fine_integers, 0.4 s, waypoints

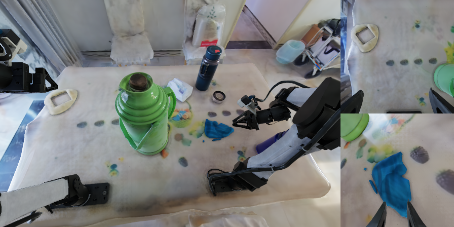R 241 -367 61, 15 73 -66, 77 -51 -39, 27. L 270 339 313, 48 -1 -88, -1 -100 1, 92. Camera -26 -9 621, 51 -8 -86, -8 -100 4
24096,-36709,6085,-21793,-9553,-6136,2685,27015,33932,31329,30296,-51,7744,9180

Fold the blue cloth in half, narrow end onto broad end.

23745,-37539,2010,-20528,-10552,-6514,2687,27017,33932,31331,30295,-52,7746,9180
